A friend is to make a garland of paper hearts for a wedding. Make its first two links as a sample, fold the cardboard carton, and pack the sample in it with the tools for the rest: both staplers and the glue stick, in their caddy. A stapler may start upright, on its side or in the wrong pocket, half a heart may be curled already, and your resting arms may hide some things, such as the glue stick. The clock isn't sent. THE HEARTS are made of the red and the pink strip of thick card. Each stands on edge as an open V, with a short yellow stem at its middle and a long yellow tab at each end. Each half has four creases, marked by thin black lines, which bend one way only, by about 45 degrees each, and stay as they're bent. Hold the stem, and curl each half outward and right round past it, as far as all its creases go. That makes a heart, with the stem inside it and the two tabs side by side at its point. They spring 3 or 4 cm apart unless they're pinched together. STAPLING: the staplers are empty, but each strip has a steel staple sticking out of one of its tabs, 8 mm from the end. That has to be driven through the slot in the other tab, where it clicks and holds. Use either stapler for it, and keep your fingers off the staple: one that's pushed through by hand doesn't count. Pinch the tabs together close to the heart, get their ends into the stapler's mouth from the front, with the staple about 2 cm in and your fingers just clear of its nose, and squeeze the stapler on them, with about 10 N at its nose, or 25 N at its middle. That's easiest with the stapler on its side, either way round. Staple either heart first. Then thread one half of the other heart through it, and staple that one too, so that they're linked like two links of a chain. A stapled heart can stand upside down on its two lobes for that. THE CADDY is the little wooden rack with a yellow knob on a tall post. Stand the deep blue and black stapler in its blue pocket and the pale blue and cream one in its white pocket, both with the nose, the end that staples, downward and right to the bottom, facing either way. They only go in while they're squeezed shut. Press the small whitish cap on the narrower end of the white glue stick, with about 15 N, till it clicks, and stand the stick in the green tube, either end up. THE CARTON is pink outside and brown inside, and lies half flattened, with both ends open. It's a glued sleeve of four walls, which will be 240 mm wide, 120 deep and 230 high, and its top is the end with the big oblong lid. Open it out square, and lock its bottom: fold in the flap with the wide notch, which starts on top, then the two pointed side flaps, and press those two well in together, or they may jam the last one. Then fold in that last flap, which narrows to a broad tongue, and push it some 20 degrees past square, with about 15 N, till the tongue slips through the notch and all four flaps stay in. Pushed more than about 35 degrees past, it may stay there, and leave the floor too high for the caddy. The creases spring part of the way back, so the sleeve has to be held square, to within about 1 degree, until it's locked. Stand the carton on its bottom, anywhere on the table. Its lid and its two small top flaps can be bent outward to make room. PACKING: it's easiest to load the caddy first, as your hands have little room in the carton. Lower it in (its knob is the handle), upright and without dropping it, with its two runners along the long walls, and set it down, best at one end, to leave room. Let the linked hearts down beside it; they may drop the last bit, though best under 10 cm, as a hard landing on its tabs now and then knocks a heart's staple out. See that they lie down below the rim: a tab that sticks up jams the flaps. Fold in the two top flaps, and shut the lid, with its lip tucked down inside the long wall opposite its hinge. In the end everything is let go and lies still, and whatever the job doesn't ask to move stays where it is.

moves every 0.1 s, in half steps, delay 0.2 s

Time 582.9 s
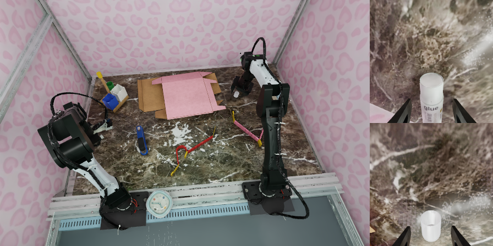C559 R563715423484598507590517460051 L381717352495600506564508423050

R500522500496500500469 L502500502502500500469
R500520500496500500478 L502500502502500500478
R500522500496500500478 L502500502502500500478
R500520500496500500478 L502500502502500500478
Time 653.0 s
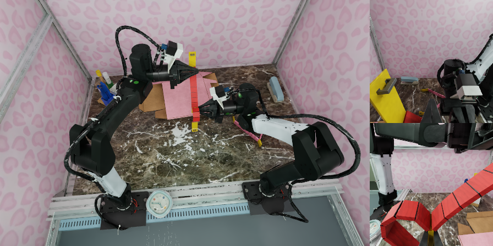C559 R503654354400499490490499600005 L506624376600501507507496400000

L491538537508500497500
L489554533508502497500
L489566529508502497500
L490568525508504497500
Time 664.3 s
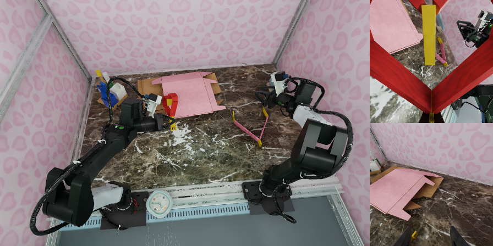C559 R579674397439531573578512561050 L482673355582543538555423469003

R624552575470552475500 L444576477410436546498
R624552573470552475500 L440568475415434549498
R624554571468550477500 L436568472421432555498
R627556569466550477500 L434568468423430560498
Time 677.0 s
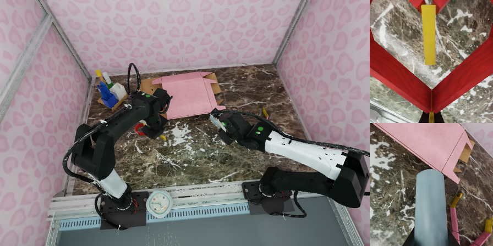C559 R534686354481572566569462562034 L463696348502600501560498580003

R461480468518504500490
R456464472522504506490
R452452476523504508490
R450448476525502510490
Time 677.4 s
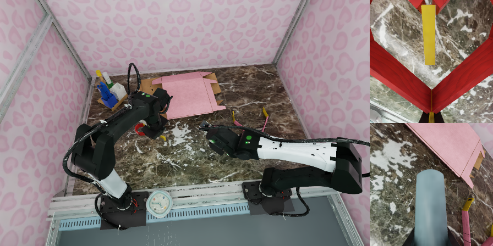C559 R525689344478571567561457566034 L463696348502600501560498580003

R450452476525502512490
R454460474525500510490
R454462474525500510490
R446462471529500511490
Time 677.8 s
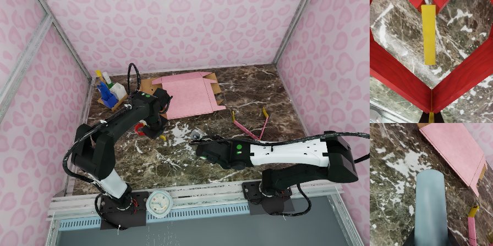C559 R516688336473567569556452568034 L463696348502600501560498580003

R439464467533498511490
R446464475531500511490
R454472480536502507490
R459474486540504503490
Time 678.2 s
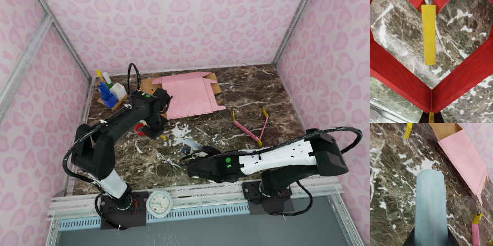C559 R507690327469562572548445569034 L463696348502600501560498580003

R468472495536506505490
R480480502538508501490
R489480513540512499490
R491484511540512497490
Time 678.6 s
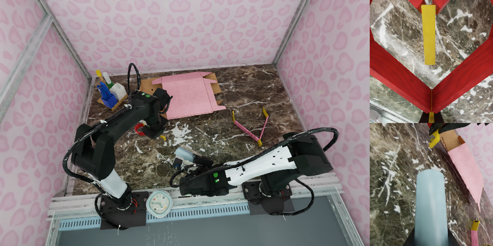C559 R501694321468555577541435564034 L463696348502600501560498580003

R495478514534510501490
R497472514532510503490
R497468516530508503490
R497472514530508501490
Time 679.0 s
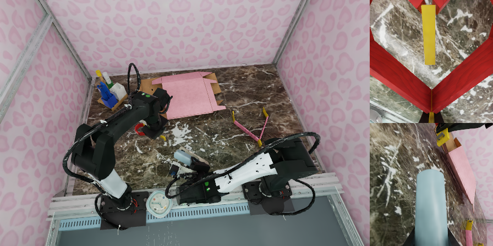C559 R500698320472548583537426556034 L463696348502600501560498580003

R499476512530506499490
R499474510530506499490
R499474510530506497490
R501470512526506498490
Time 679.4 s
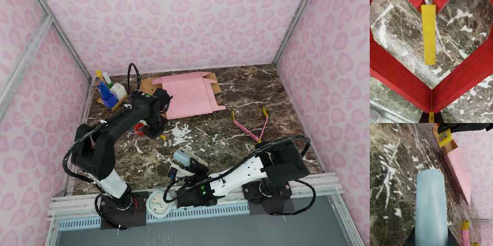C559 R499700320474544586536421551034 L463696348502600501560498580003

R503466514524506500490
R507462515522506502490
R505460514520504502490
R505462514520504502490
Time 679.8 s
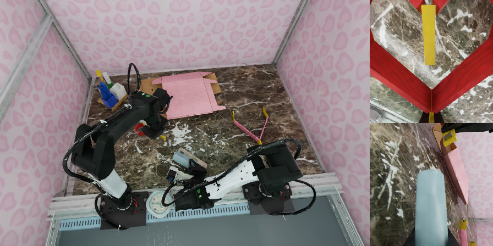C559 R498702319475541588534419547034 L463696348502600501560498580003

R505462514520504502490
R505462514520504502490
R505462514520504502490
R505462514520504502490
R505462514518502502490
R503466512516502501490
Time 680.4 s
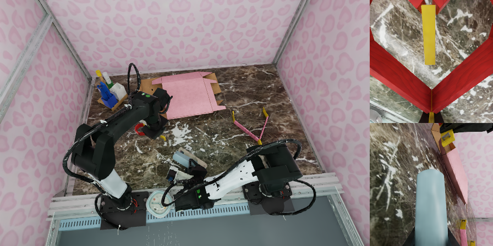C559 R498701320475540588535419546034 L463696348502600501560498580003

R505470512516502501490
R505470512516502499490
R505470512516502499490
R505470510516502499490
R505470510514502499490
R505470510514502499490
R503470510514502501490
R503470510514502501490
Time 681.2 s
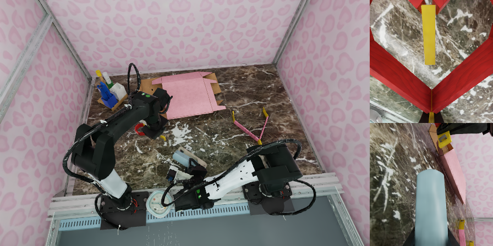C559 R498700320475538589535418545034 L463696348502600501560498580003

R503470510514502501490
R503470510514502501490
R501486508520502496490
R499504506527502490490
R509526507527502486490
R523540508524500482490
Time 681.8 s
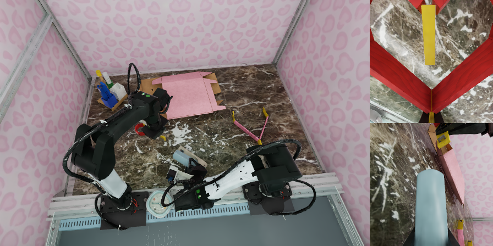C559 R498700320476536590535417543034 L463696348502600501560498580003

R525524510519500490490
R519512510516500495490
R511500509514500499490
R509494509512500499490
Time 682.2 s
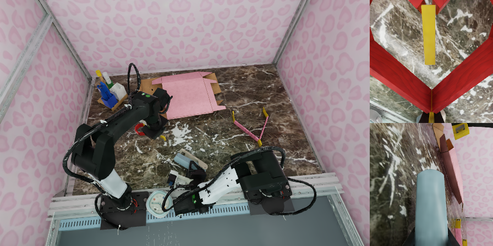C559 R500708320479533592528412538034 L463696348502600501560498580003

R513498507508500497514
R516506505505502494514
R518506506505502494513
R518506506505500492500
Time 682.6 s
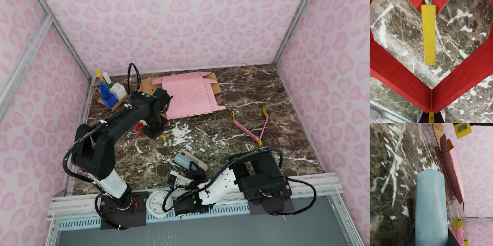C559 R499709320478532592529412537040 L463696348502600501560498580003

R501492490504500496500
R486480477502500500500
R485474467
R493476465
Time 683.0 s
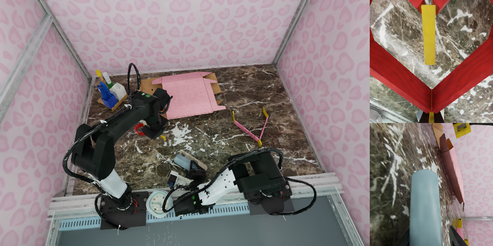C559 R499708319478532592529412537046 L463696348502600501560498580003

R510482473503502494500
R516486477501504490500
R529474490490504497500
R536464499479504506500
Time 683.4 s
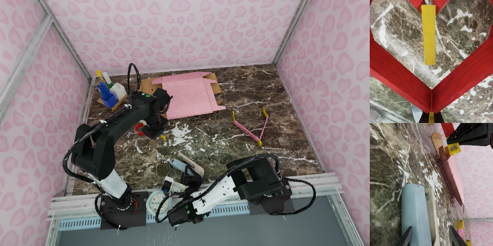C559 R494704312475531592533414538046 L463696348502600501560498580003

R538466505467504513500
R530466507458504520500
R518482506454504520511
R515498507452504516511
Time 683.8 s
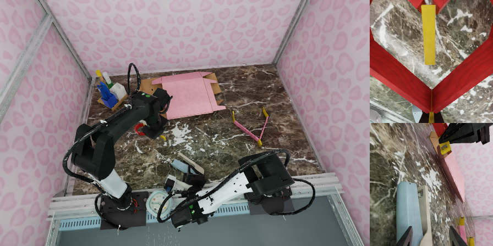C559 R497698311473538589540420546046 L463696348502600501560498580003

R519510514451506512515
R519514514449504512510
R519514512449502514515
R517514508448498518511
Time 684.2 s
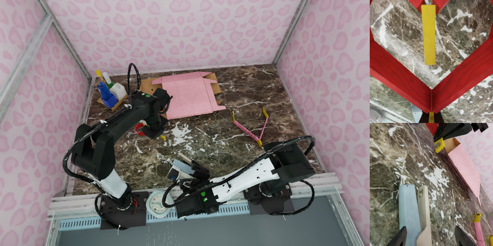C559 R498694312470552580551438560063 L463696348502600501560498580003

R514514505450496522516
R512512503452492524511
R506510501455488528510
R502508500457484532505
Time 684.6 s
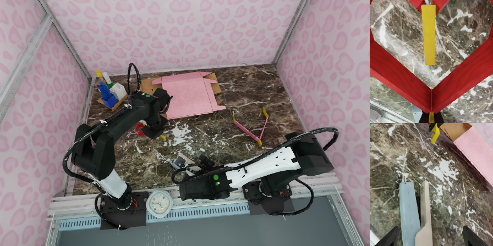C559 R501694315465565567558459570084 L463696348502600501560498580003

R498504498461480537500
R494500497462478541500
R489496493471478538500
R483494490477478534500
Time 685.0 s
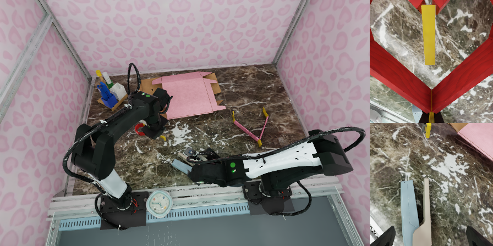C559 R505695318454571554561482577090 L463696348502600501560498580003

R477500486484480521500
R479506486489484511500
R483510486494488505500
R487516491494490501500
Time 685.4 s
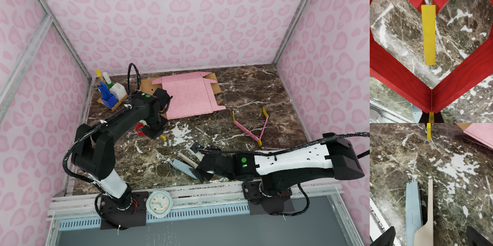C559 R505695318443569544559497581090 L463696348502600501560498580003

R491516493496492500500
R493512493496494502500
R492506495496494504500
R492502495495494506500
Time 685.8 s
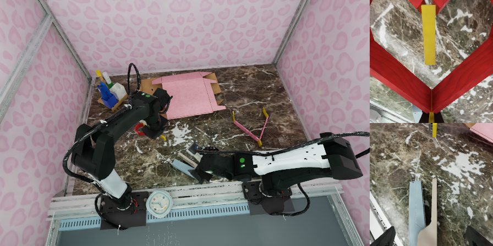C559 R504697318443570542557497582090 L463696348502600501560498580003

R492502495495494506500
R494502495496494504500
R494502495498494504500
R494502495498494504500
R494502497498494504500
R494502497498494504500
R494504495498494504500
R494502495496496504500
R494502497496496504500
R494502497496496504500
R474516494495494508500 L509524491500502500498
R457528490495492510500 L516550479500504500498
R451538492495494512500 L524566474
R454538494495494512500 L528566480502502498498
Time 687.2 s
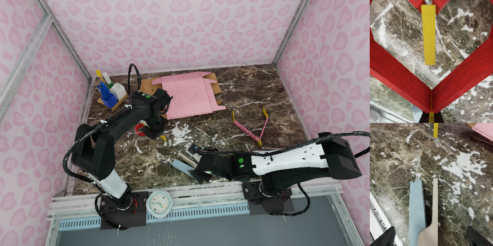C559 R503698318443571542556497583090 L463698347502600500560499580003

R466518495495496514500 L526540500506500497498
R468514497495496514500 L524536502506498497498
R470512497495496514500 L524536500506498497498
R474520498495496510500 L521542492
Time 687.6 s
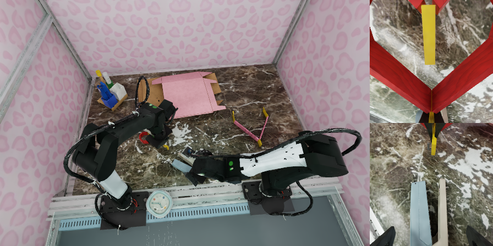C559 R499705318443571541556497583090 L466707342501600499563500578003

R480520498495496508500 L519538494
R482516500495496508500 L518532498
R484512501495496510500 L516530499
R488512501495496508500 L514530495
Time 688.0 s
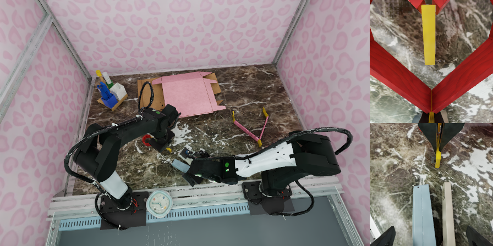C559 R496707318442570541556498583090 L469711340502600501563498577003

R490512501495496508500 L510528497
R490512501495496508500 L510526495
R490514501495496506500 L508526495
R490510499495494506500 L506526495
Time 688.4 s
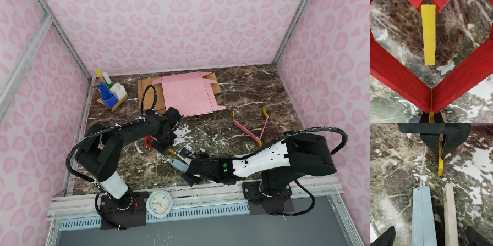C559 R495709318441570541557499582090 L471713340503600502563497578003

R492506499495494506500 L504522496
R492502499495494506500 L502518498
R494502497497494506500 L500516500
R494502497498494504500 L500516498
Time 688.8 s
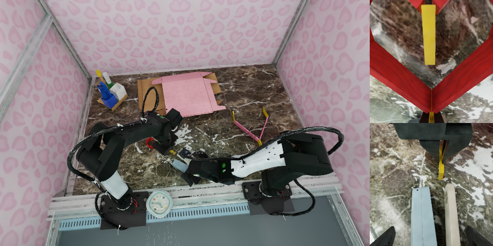C559 R494710319441570541557499582090 L473714339503600502563496578003

R496504498498494504500 L498516498
R496504498498494504500 L498516498
R496504498498494504500 L498516498
R496504498496494504500 L498514498
R496504496496494504500 L498514498
R498504496496496504500 L498516498
R498504498498496504500 L498516498
R498504498498496504500 L498516498
R498504498498496504500 L498514498
R500508498 L502506500500496502498
R502512500498496502500 L504492500506494499498
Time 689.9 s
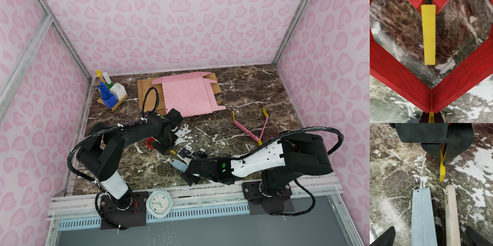C559 R494710319441569541557500582090 L473715339503600502563496578003

R504514500 L504494496506494499498
R502512502498496500500 L505496494504494500498
R502512502 L505502492502494502498
R504512502498496498500 L505508490500496504498
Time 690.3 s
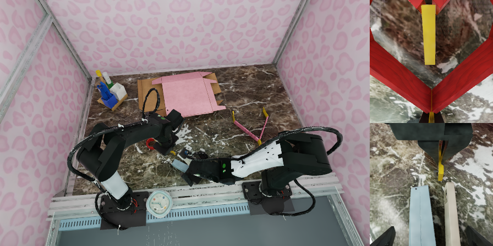C559 R495712319441570541557499582090 L473715338503600503561496579003

R502510500 L507510489
R500506500 L509512487498496504498
R500506498 L511512485
R500504498 L513510487
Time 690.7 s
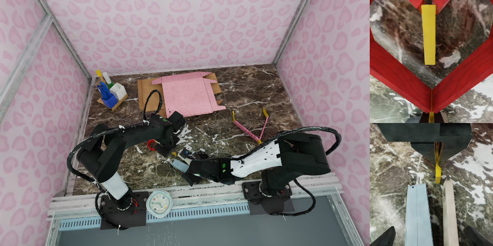C559 R495713320442570541557499582090 L475715337502600503561496579003

R500504500 L515508489
R500504500 L517506493500498500498
R500504498 L516504495
R498504498 L514502499
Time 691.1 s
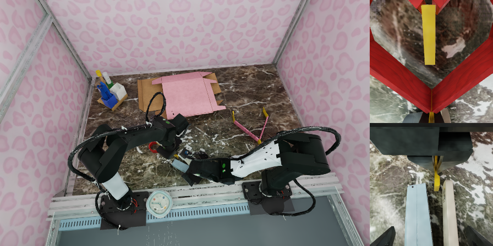C559 R495713320442570541557498582090 L477715334502600502560497580003

R498504498 L510504497
R500504498 L509506493500498502498
R498504498 L506506495
R498504498 L502508496
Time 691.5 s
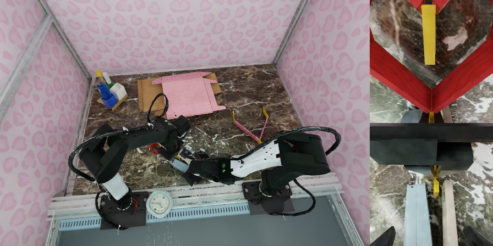C559 R495713320442570541557498582090 L479715333502600503560497580003

R498504498 L500508500
R498502498 L498508502
L498508500
L498508500
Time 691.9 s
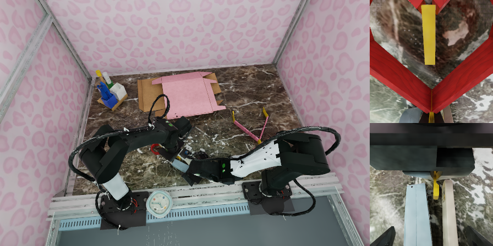C559 R495713320442570541557498582090 L479715333502600503560497580003

L498508500
L498508500
L498508500
L498506500
L498504500
hold
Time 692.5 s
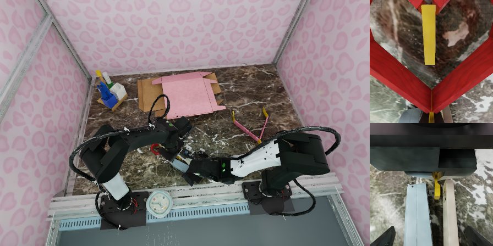C559 R495713320442571540556499583090 L479716333501600503560497580003

hold
hold
hold
R502500500502500500460
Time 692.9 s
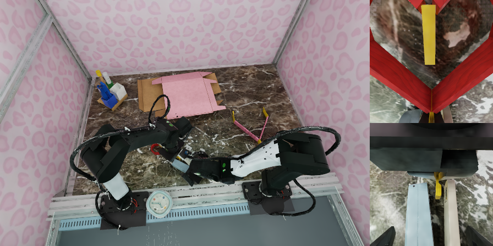C559 R495714319441571539555500583090 L479716333501600503560497580003

R502500500502500500460
R500500500502500500460
R500500500500500500460
R500500500500500500460
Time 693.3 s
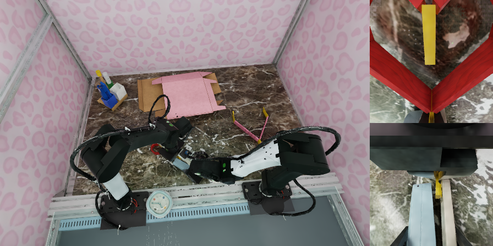C559 R495714319441570540555499583054 L479716333501600503559497580003

R500500500500500500460
R500500500500500500460
hold
hold
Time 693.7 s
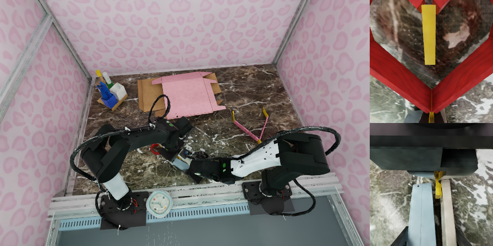C559 R495714319441570540555499583054 L479716333501600503559497580003

hold
hold
R500500500500500500517
R500500500500500500517
R500500500500500500516
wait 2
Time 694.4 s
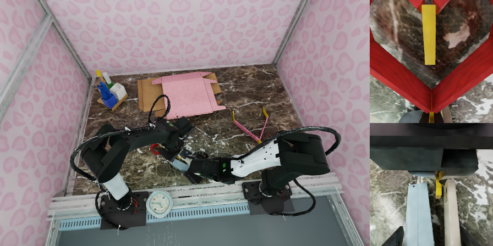C559 R495714319441570539555499584069 L479716333501600503559497580003

hold
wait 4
R500500500500500500518 L487490515502500496498
R500500500500500500518 L475478530507500493498
R500500500500500500509 L465476531506504495498
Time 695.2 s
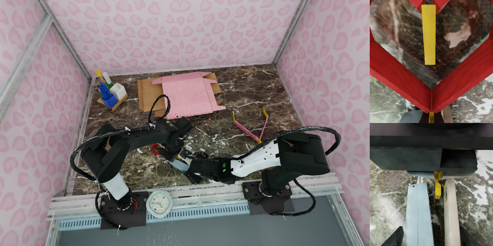C559 R495714319441570539555499584074 L479716333501600502560498580003

L460476527506512495498
R507436491501502510500 L465478511506524497498
R514374479500502518500 L466482499504532498498
R530346478501504516500 L471480487504542498498
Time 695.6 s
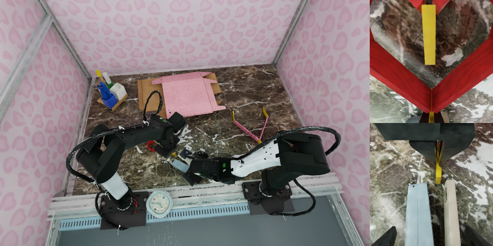C559 R495713319441570539555499584087 L474715336502600503561496579003

R540354479499506508500 L476478480504550498498
R563408495497512488495 L480484478504548498498
R584454505494518471495 L484490481504544498498
R606490523493526459486 L485510485500534502498
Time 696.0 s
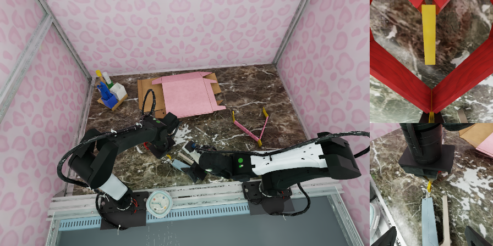C559 R498689317432561540555506583086 L469713334502600503575496566003

R621504539492534457488 L487528485495526506498
R634516550488538455483 L492528495498516504498
R644522557484542454489 L498526502500508502498
R650528553480542456483 L503512512504504498528
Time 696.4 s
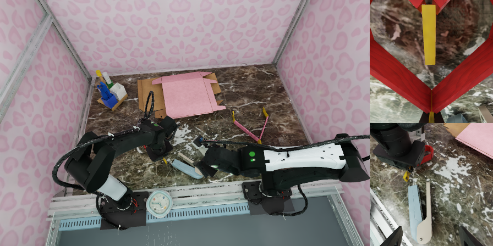C559 R511686320447572545564499577069 L466716329500600499585500552003

R651534545473540460488 L507504515506502497528
R645530539467538463483 L505502514506500497519
R639528536465534467489 L505502512506500497500
R632526533458528470485 L503502510
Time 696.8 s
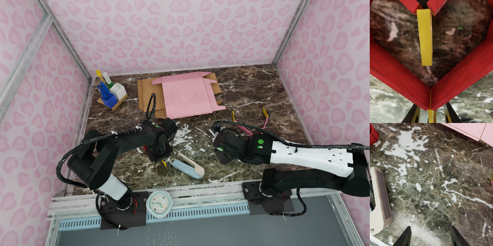C559 R533691332475584548582492557048 L465718329499600498587502550029

R624522533456524476490 L503502510
R618516532455522484495 L514450525513498491500
R614516530455520492500 L525400540521498486500
R612514530458518500500 L523372538521498486500
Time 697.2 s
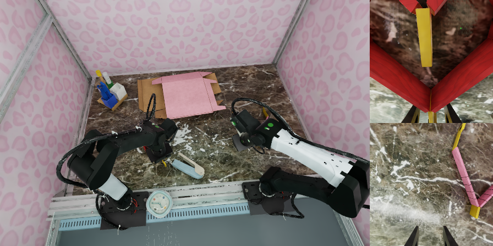C559 R556695343498593536593488535030 L465718329499600498587502549030

R608510529459518509500 L514368525517498487500
R582506523467510511500 L491438491498498502500
R557502515473504514500 L475502470483498513500
R519508488477496512500 L476520474485498513500
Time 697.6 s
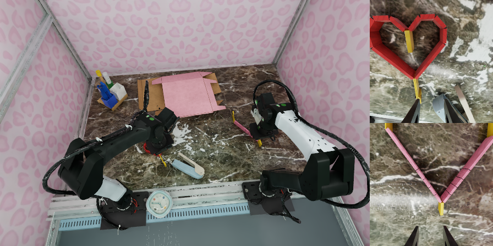C559 R578700351506599515599491515030 L469702334506600507587491549030

R497512466479492510500 L485516487491498507500
R489508463483492509500 L494504497
R489506465483494507500
R491504469486496505500
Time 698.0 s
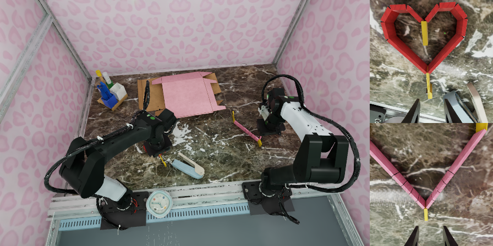C559 R584701353503600508599496514030 L466703330501600500587499549030

R491502469486498505500
R491502469486498505500
R491502469486498505500
R491502469486498505500
R491502469488498505500
R490502471488498505500
R492502473488498505500
